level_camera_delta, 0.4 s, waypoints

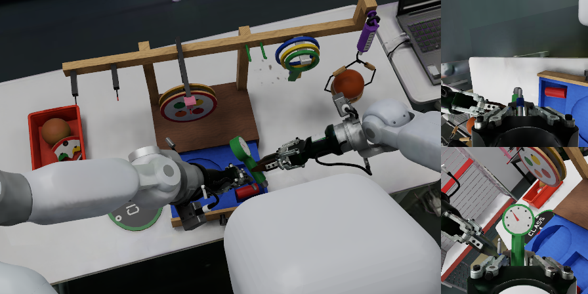R 80 1116 494, -91 37 -18, 14 69 71, 22. L 60 1104 457, 60 73 31, -73 67 -14, 13. Camera 1314, 0 90 44, 100 0 0

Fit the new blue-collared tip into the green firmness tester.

R444446535500500500478 L498499503500499500487
